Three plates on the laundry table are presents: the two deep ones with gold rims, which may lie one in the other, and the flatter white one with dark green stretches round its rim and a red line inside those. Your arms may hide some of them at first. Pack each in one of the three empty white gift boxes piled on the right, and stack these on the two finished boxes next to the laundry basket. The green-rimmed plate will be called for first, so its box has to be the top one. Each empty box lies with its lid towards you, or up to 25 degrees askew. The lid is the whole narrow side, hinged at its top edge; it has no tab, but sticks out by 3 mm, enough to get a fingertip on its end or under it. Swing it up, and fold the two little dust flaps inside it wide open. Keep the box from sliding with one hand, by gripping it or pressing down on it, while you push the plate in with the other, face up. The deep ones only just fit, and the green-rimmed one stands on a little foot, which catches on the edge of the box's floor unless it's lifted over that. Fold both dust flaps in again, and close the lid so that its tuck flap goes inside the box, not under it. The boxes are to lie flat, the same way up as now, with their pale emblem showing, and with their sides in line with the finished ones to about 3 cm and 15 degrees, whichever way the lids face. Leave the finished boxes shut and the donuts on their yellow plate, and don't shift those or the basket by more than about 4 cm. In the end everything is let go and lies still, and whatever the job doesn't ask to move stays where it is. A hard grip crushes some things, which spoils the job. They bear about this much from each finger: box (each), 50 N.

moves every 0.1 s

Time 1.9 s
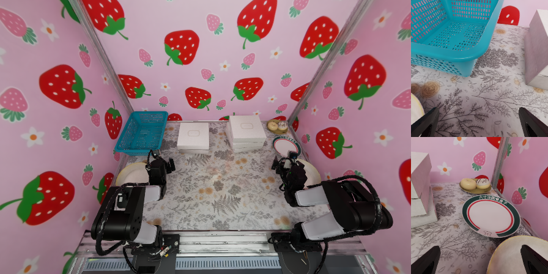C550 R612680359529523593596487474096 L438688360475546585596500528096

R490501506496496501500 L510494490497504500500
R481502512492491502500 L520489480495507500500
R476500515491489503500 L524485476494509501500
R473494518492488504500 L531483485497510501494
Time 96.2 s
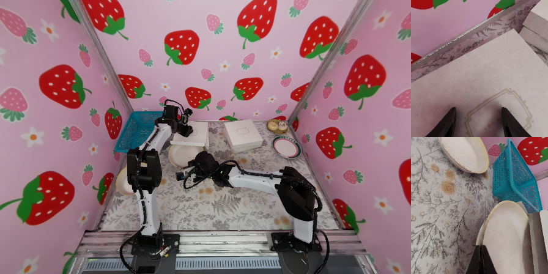C550 R475673339424554538489433573004 L476669404538573556582502442054

R502508513 L497513495495500502500
R503508517498499498497 L498512495496500502500
R504508518497499498497 L498512495496500502500
R504508517497498498497 L498513495495500502500
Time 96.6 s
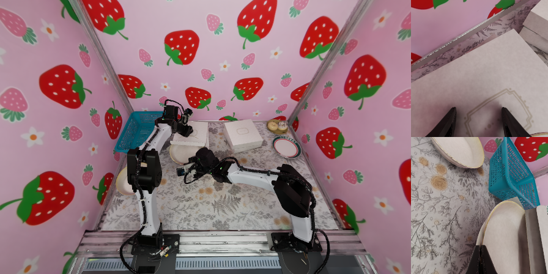C550 R475673345425553539490432573004 L476669404538573556582502443054

R504507516497498497497 L497513495495500502500
R504507516497499497497 L498512495495500501500
R505508515498499497497 L499513494495500501500
R506508514498500497497 L500513494495500501500
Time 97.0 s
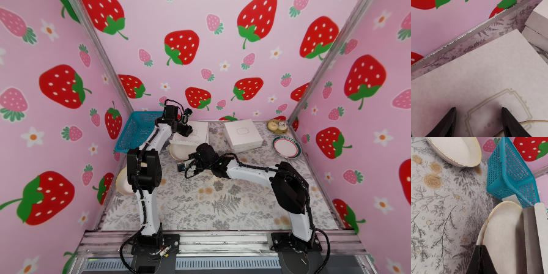C550 R475673349424553537489433574004 L475669405537573557582503443054

R506507513499500497497 L500513494495501500500
R506507513499501497497 L500513494495501500500
R506507513499501497497 L500513494495501500500
R506507514500501497497 L501513493495501500500
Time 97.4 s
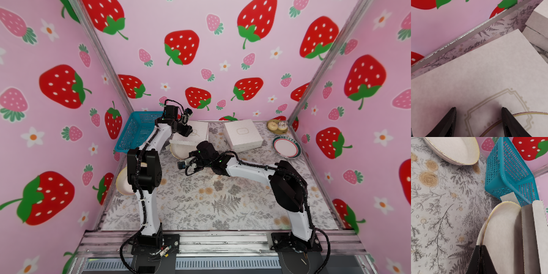C550 R475673352424553536489434574004 L475669405536573557582503443054

R506507512500501497497 L501513493495501500500
R506507509500501497497 L501513493495501500500
R506507507499501497497 L501513493495501500500
R506507506499501497497 L501513493495501500500
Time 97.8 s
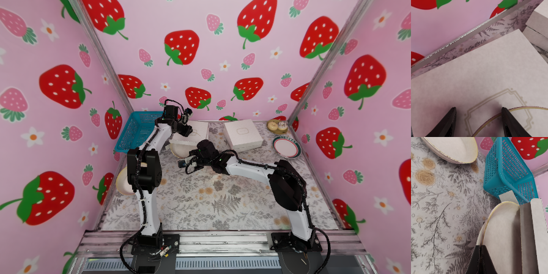C550 R475673353424553536489434574004 L475669405536573557582503443054

R505507505499501497497 L501513493495501500500
R505507504500501497497 L501513493495501500500
R505507503500502497497 L501513493495501500500
R505507503500502498497 L501513493495501500500
R505507503500502498497 L501513493495501500500
R505507503 L500513493495501500500
R504506503 L500513493495501500500
R504507502 L501513493495501500500
R504506502 L501513493495501500500
R504506502 L501513493495501500500
R504506502 L500513493495501500500
R504506502 L501513493495501500500
R504506502 L501513493495501500500
R504506502 L501513493495501500500
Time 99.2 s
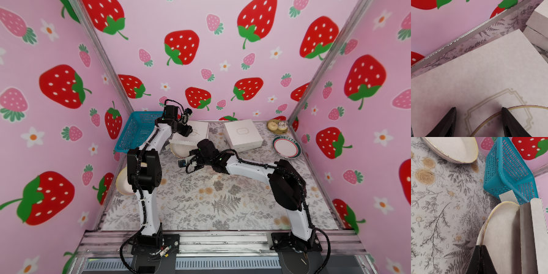C550 R475673354423553536488433574004 L475669405536573557582504444054

R504506502 L500513493495501500500
R504506502 L500513493495501500500
R504505502 L501513493495501500500
R504505502 L501513493495501500500
R504505501 L501513493495501500500
R504505501 L501513493495501500500
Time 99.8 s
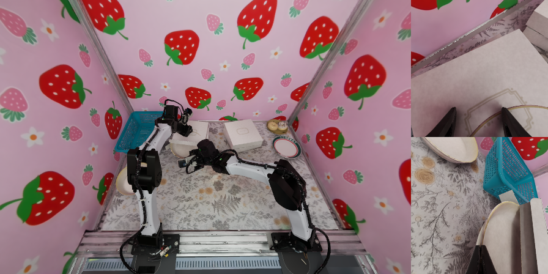C550 R475673354423553536488433573004 L475668405536573558582504444054

R503505501 L501513493494501500500
R504505501498501498497 L500513493494501500500
R503505501498501498497 L500513493494501500500
R503505501498501498497 L501513493495501500500
R503504501 L501513492495501500500
R503505501 L501513492495501500500
R503504501 L501513492494501500500
R503504501 L501513493495501500500
R504505501499501497516 L501510492494501500500
R504506501498502497516 L500507492494501500500
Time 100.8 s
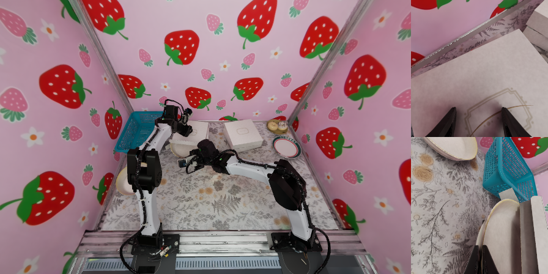C550 R478675357427556540489433574012 L475669405536574557582503444054

R503494492499501499514 L500506492495501500500
R486469469500493506500 L501506493495501500500
R478467457499494514500 L502506494496501500500
R477466454498497521500 L502506494496501500500
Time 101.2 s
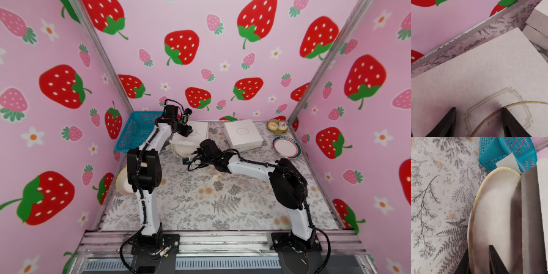C550 R483677360435558549494432573021 L475669404536575556582502443054

R475464455498501528500 L501506495497501500500
R472463456498503532500 L499506498
R471463458497505535494 L497505500
R470463458495506538493 L493506501
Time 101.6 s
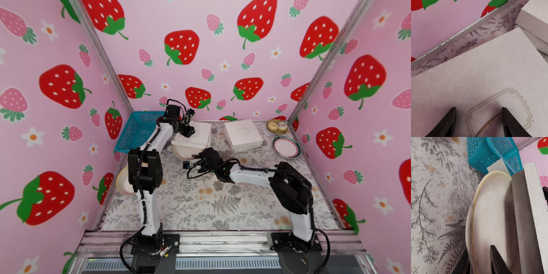C550 R484677357435546561508425566024 L480668402540574554579502439054

R469464459493507542492 L488508502498496501500
R469466459491508546490 L483512503497494501500
R468469460490508548490 L477517504496492503500
R467474462490509550490 L471524506494490504500
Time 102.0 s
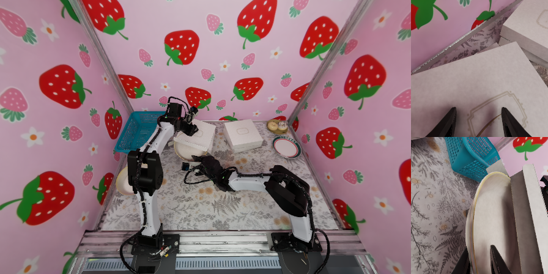C550 R483675356438532572529424558024 L485661401547570554575501434054

R467480463490509551490 L466530507493489506500
R469484462489509553490 L461537507491487507500
R470488461488508555490 L455543506490485508500
R471492460487508556490 L450550507488483510500
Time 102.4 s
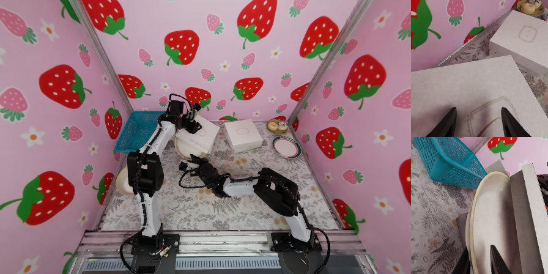C550 R480673357445514582549426546024 L491654400555564554569501428054

R473494460485503552490 L444557508486481512500
R476497459484498546490 L439563509484478513500
R478500458483495542490 L435567510483477514500
R478501458483494540490 L433569511483476514500
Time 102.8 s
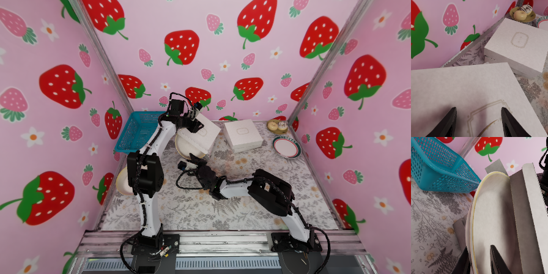C550 R479671357449507585558430541024 L494652400558561554567501426054

R478502457484494539490 L433569510482476515500
R478503457484493538490 L432570510482476515500
R478503458484493538490 L432570510482476515500
R478503457484493538490 L431570511482475515500
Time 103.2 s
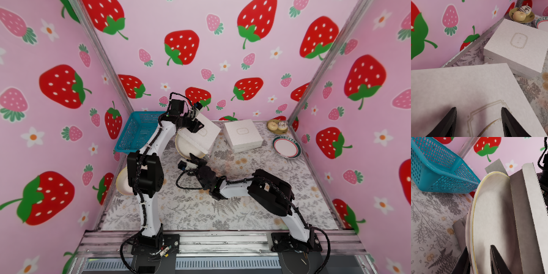C550 R479671357449507586559431541024 L494652400559561554567501426054

R478503457484493537490 L431570511482475515500
R478503457484493537490 L431571511482475515500
R478503457484493537490 L431570511482475515500
R478503457484493537490 L431570511482475515500
R478503457484493537490 L431570511482475515500
R500500500500500500490 L500500500500500500500
hold
R498500497 L496502501
R496498494499499505490 L496502502
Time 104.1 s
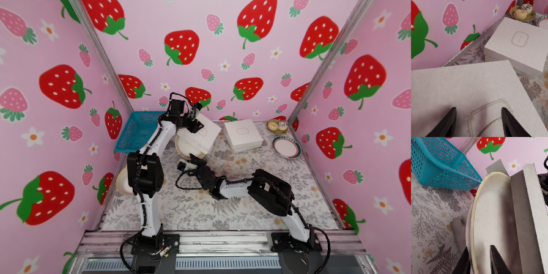C550 R480672357450509586554426540024 L494652400558561554567502426054

R496496494498499509490 L497502501
R495494494498499511490 L497501501
R495493494498499512490 L498501501
R495492494498499512490 L498501501
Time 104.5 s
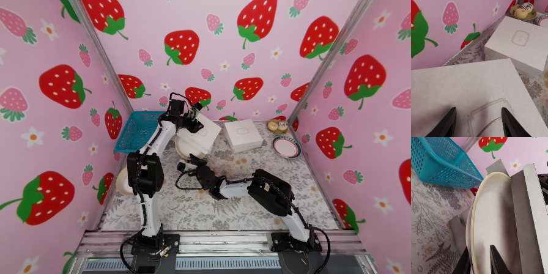C550 R480673357450510586553425540024 L493652400557562554567502426054

R495492494498499512490 L498501501
R495492494498498512490 L498501501
R495492494497498513490 L498501501
R495492493497498513490 L498501501
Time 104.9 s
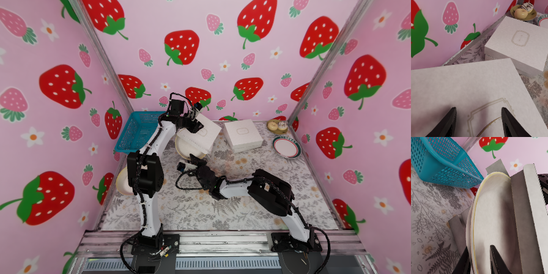C550 R480673357450511586552424539023 L493652400558562554567502426054

R495492494497498513490 L498501501
R495491494497498513490 L498501501
R495491494497498513490 L499501501
R495491494497498514490
